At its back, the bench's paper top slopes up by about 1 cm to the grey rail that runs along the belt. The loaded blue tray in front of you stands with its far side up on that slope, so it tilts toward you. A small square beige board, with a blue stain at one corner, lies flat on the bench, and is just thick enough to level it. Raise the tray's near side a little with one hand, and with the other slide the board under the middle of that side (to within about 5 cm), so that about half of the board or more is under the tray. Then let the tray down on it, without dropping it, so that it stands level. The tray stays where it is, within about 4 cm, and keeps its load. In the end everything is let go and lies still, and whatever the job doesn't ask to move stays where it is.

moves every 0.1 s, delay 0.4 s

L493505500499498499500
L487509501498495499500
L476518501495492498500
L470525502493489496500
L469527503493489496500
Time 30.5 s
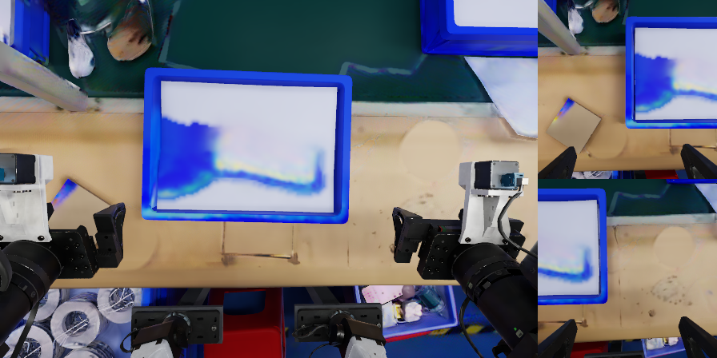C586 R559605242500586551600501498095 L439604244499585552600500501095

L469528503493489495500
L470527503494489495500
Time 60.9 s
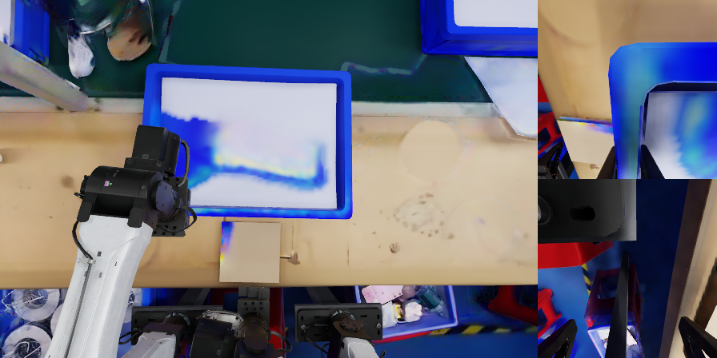C586 R496680179497600494503506600094 L460652238498599485501515599021

R492494512501497502500
R492494523501496502500
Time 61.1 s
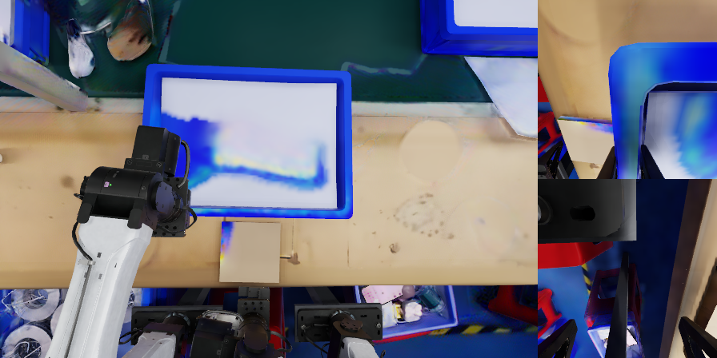C586 R496680179497600494503506600094 L460652238498599485501515599021

R491494531501496501500
R495496536500496499500
R498498538500496498500
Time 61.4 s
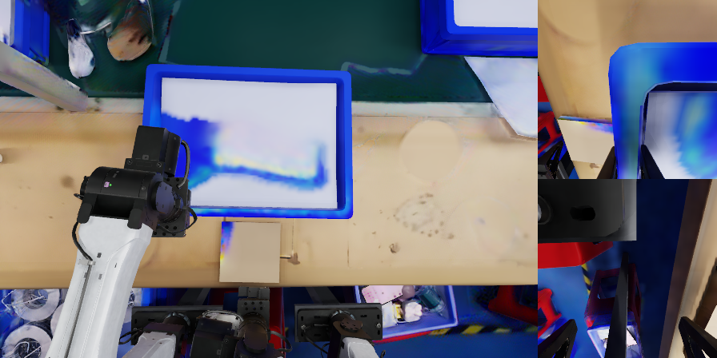C586 R496680180497600494503506600094 L460652238498599485501515599021

R499498540500496498500
R501498539500496497500
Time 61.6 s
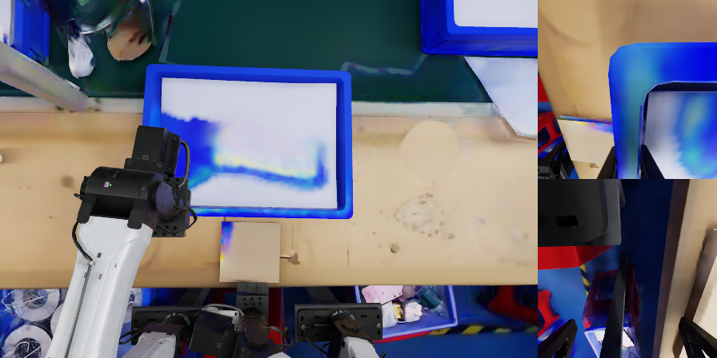C586 R495679184496600494503506600094 L460652238498599485501515599021

R499499540500496497500
R498499541500496498500
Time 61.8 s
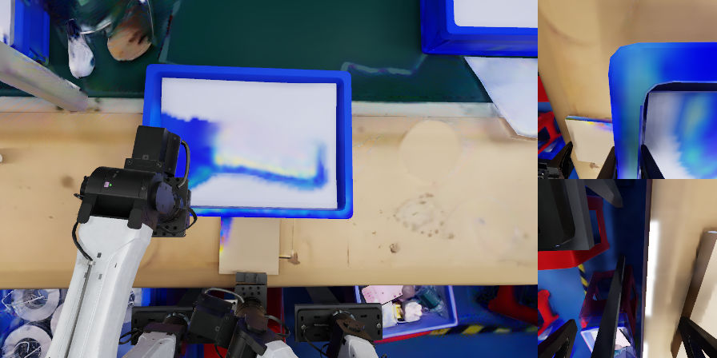C586 R494679190496600494503506600094 L460652238498599485501515599021

R497500541501496498500
R497500540501497499500
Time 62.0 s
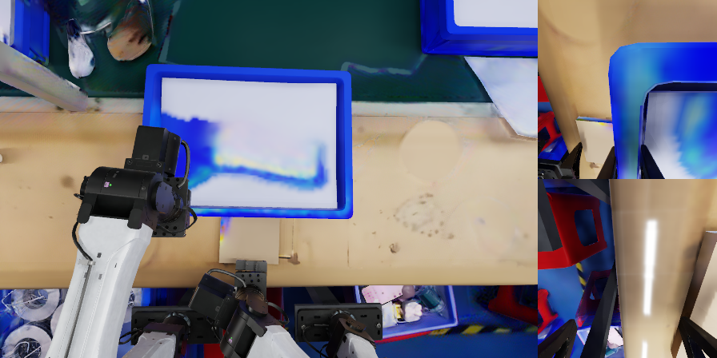C586 R494679195497600493503507600094 L460652238498599485501515599021

R497500531
R497499524501499499500
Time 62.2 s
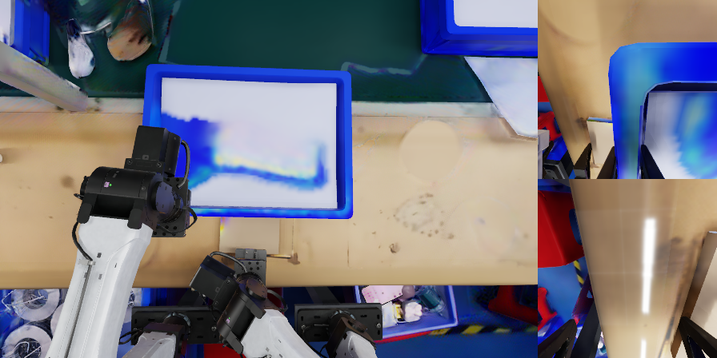C586 R494679202499600493503507600094 L460652238498599485501515599021

R498499515 L499504498501501500490
R498499509 L499508497503501500490
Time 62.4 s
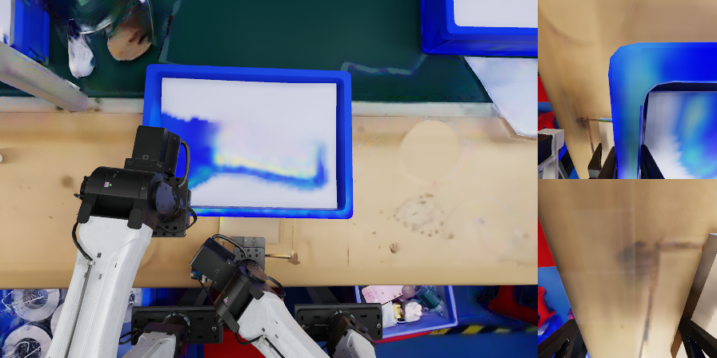C586 R494679208499600493503507600094 L460652238498599485501515599021

R499500506 L499512496505501500490
R499500506 L499516495506501500490
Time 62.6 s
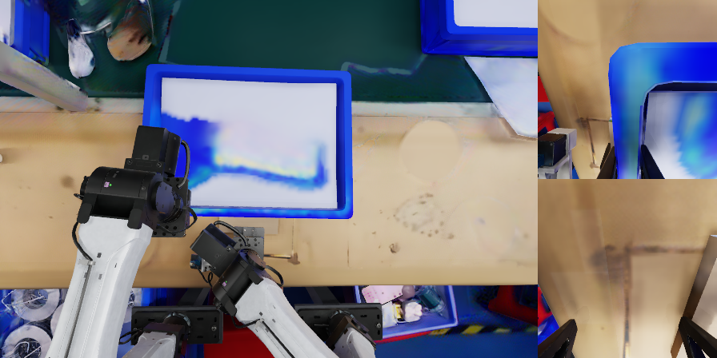C586 R493679212499600493503507600094 L460652238498599485501515599021

R496500501501500501500 L499516496506501500490
R493500496501501503500 L499515497505501500490
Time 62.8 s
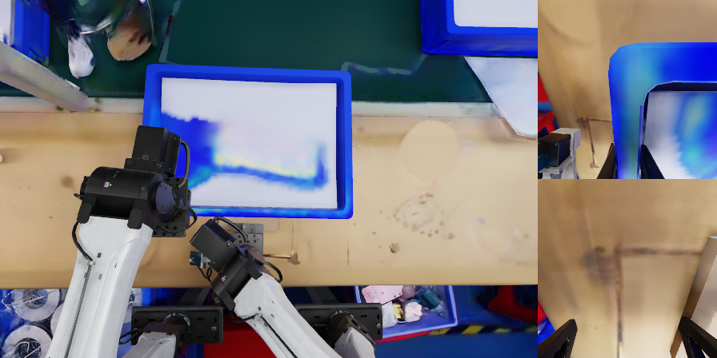C586 R493679213499600493503507600094 L460652237498599486501514599021

R493494488501501503500 L499511498504501500490
R494487481 L499509499
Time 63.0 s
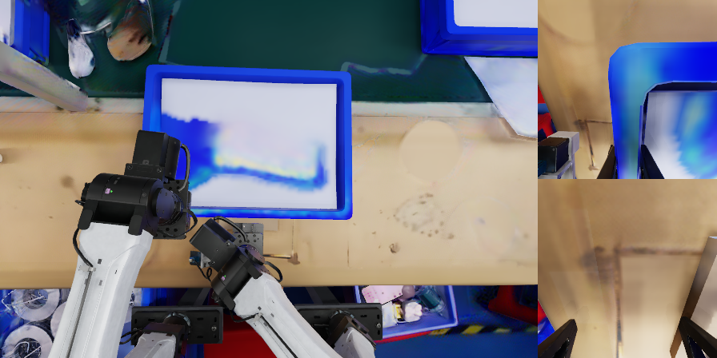C586 R493679213500600493502507600094 L460654237498599489501511599021

R495477477 L499507499501501501528
R497470475 L499506499499501501528
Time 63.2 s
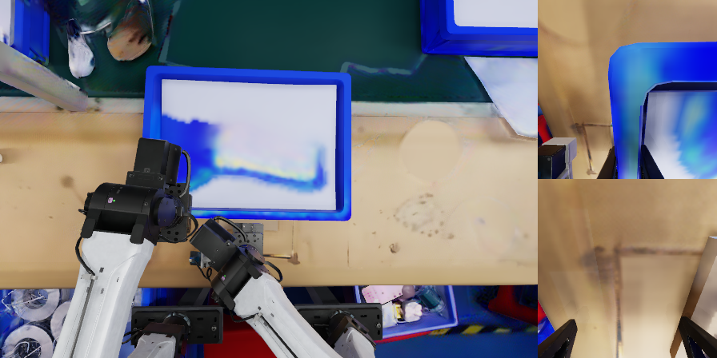C586 R493679213500600493503507600094 L460656236498600492501508600021

R501470478 L499504500498501501524
R502471481 L501510510
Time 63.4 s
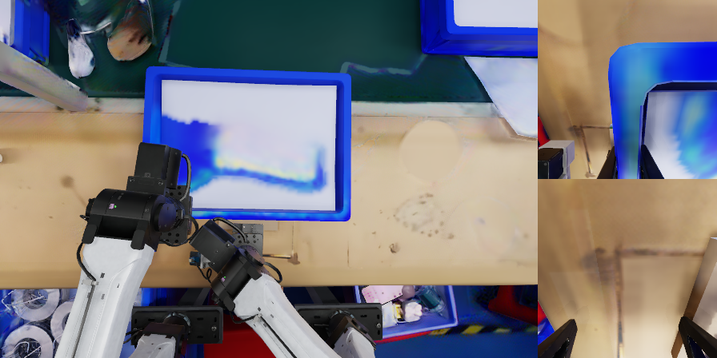C586 R493679212499600494503506600094 L460656236498600494501506600020

R501476487 L502509514
R501481490 L502505515499502500500
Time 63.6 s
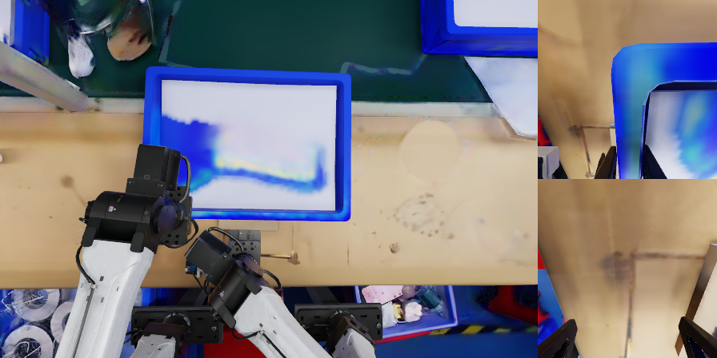C586 R491674208497600496502504600094 L459654233498600493500507600047

R501488492 L500495515
R500491493 L499491513
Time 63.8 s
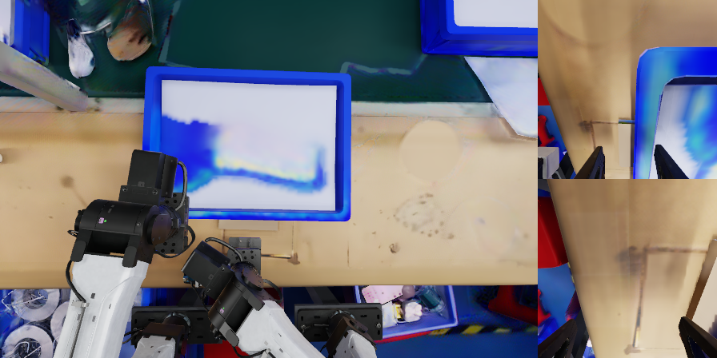C586 R491671206497600496502504600094 L459651232497600493500507600047

R498493495 L499497511
R497493496 L497501510498502500500
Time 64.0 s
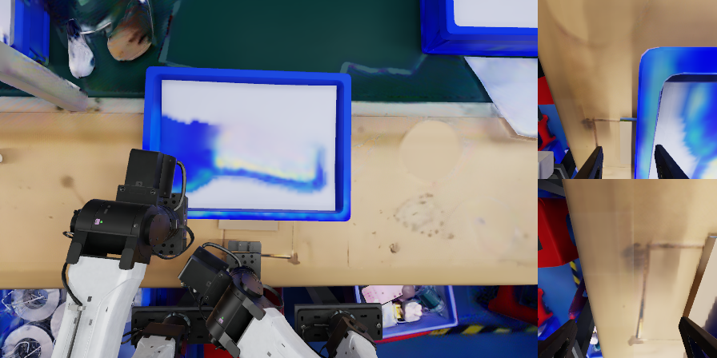C586 R491668205497600496502505600094 L459649232497600492500508600048

R497493497 L496505510498503499500
R497493497 L496505512499503499500
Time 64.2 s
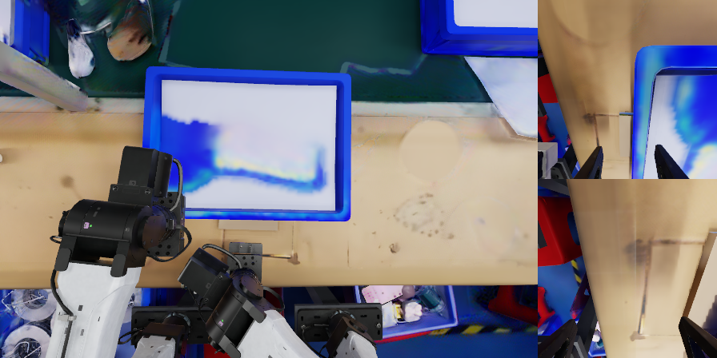C586 R492667204498600495503505600094 L459644233497600493500507600048

R497494497 L497507514499503499500
R498495497 L499509513499504499500
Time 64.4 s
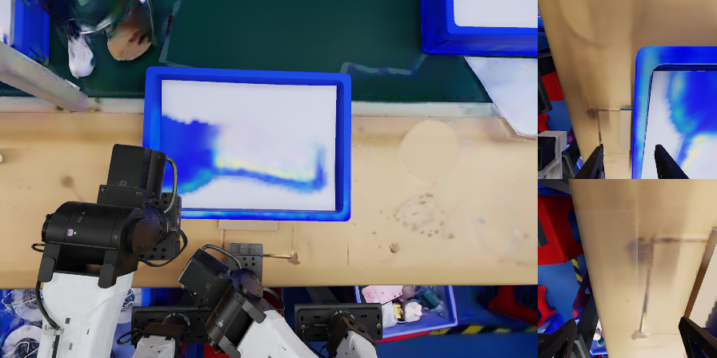C586 R492667204499600495503506600094 L459639232497600493499507600048

R499498498 L500514510497504500500
L499515507496504500500
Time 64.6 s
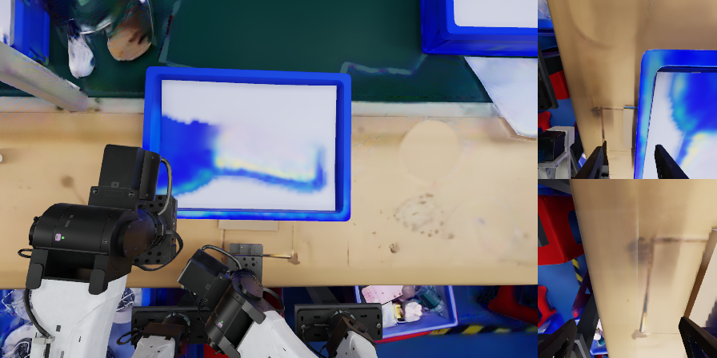C586 R492667204498600495503505600094 L457636231497600492498508600048

L498515505495504500500
L498512504495504500500
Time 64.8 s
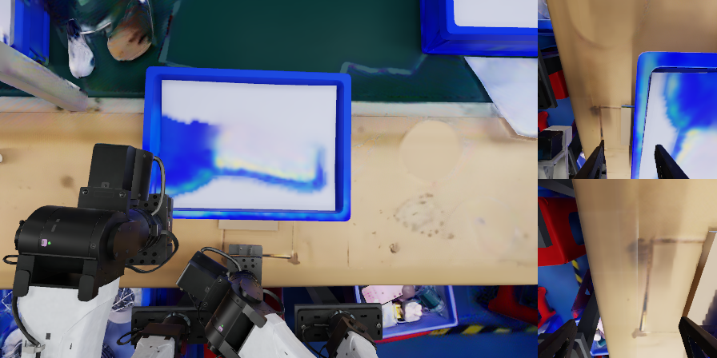C586 R492666204498600495503505600094 L457634232498600494498506600048

L497511502494504500500
L498513500493504500500
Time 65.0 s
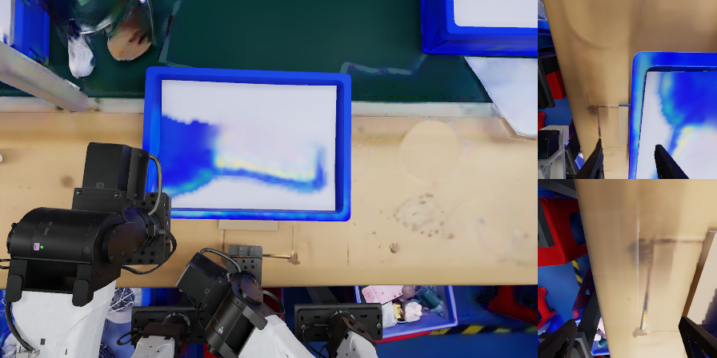C586 R492666203498600495503505600094 L457633233498600496498504600048

L498516498492504500500
L499518496491504500500
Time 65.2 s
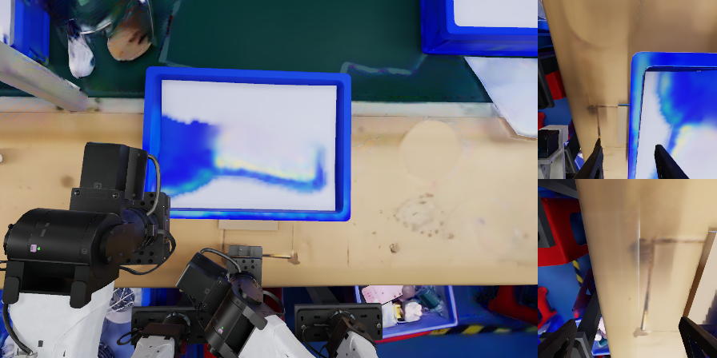C586 R492666203497600495503505600094 L456632234498600497498503600048

L499518496491504500500
L499519497491504500500
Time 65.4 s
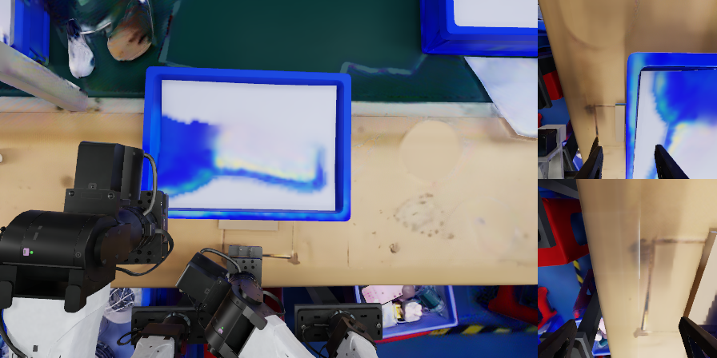C586 R492666203497600494503506600094 L456631235498600499498501600048

L499519497490504500500
L500519497491503500500
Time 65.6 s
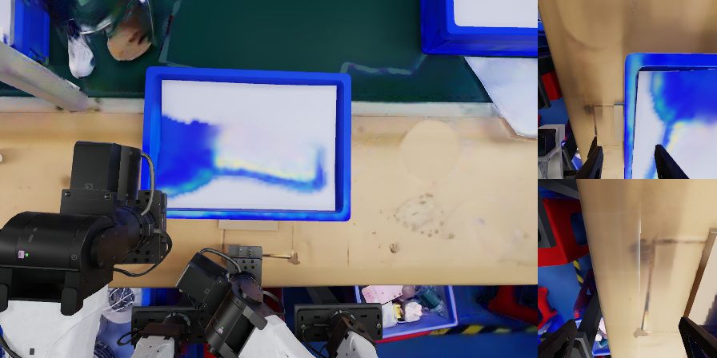C586 R492666203497600494503506600094 L456631235498600500498500600048

L501517497492502500500
L501511497494501500500
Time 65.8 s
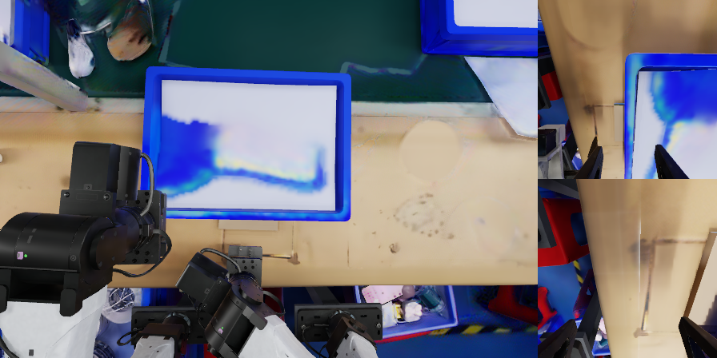C586 R492666203497600494503506600094 L456630235498600500499500600048

L501504499
hold
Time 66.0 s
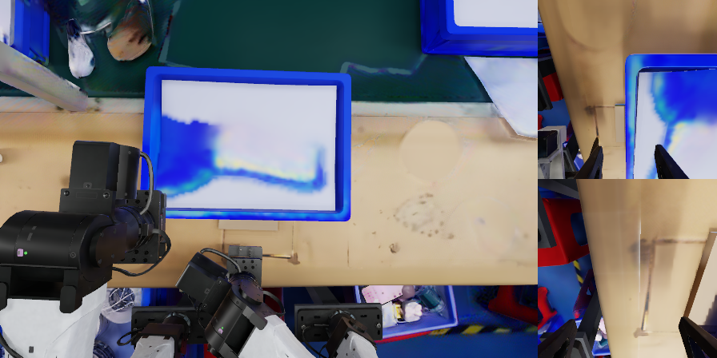C586 R492666203497600494503506600094 L456631235498600498500502600048

hold
hold
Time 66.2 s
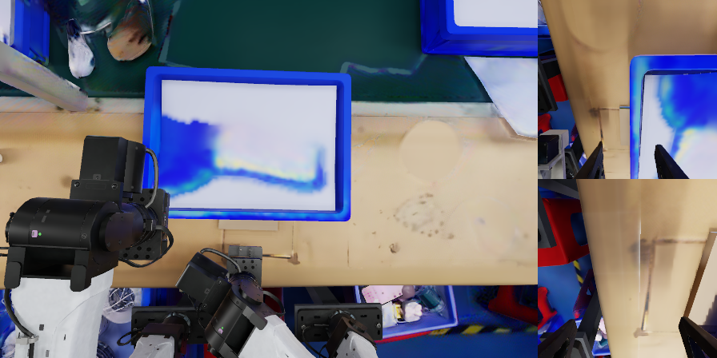C586 R492666203497600494503506600094 L455635234497600492502508600048

hold
hold
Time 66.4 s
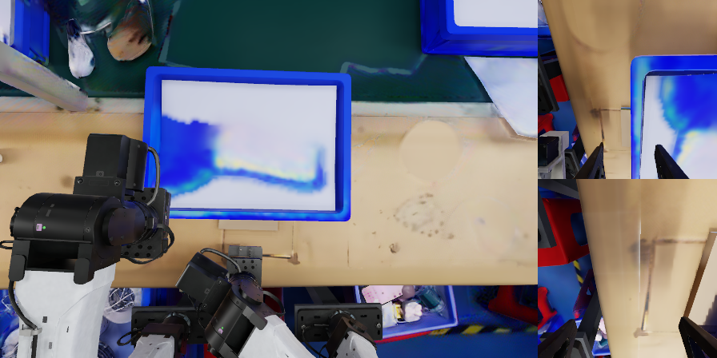C586 R492666203497600494503506600094 L455635234497600492502508600048

hold
hold
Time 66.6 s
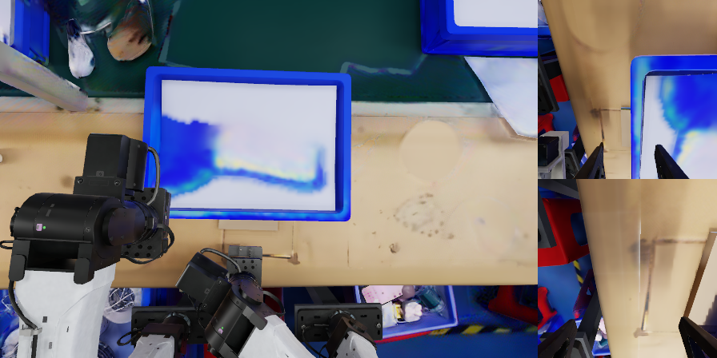C586 R492666203497600494503506600094 L456635234497600492502508600048

hold
hold
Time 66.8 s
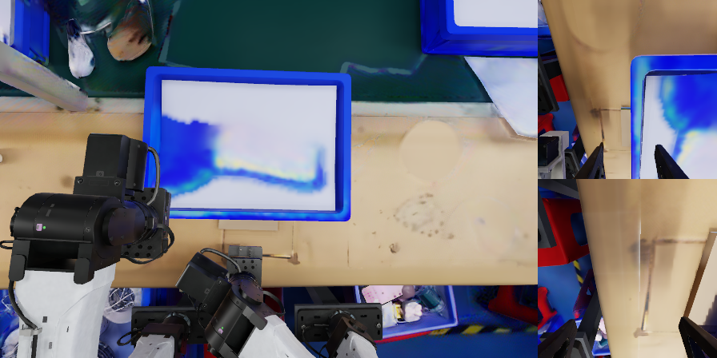C586 R492666203497600494503506600094 L456635234498600492502508600048

hold
hold
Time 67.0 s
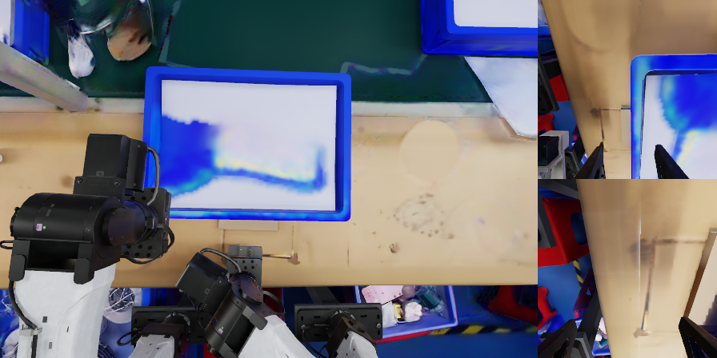C586 R492666203497600494503506600094 L456635234498600492502508600048

hold
hold
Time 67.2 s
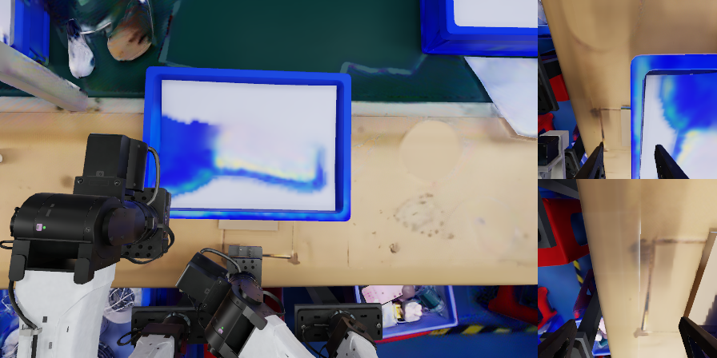C586 R492666203497600494503506600094 L456635234498600492502508600048

done
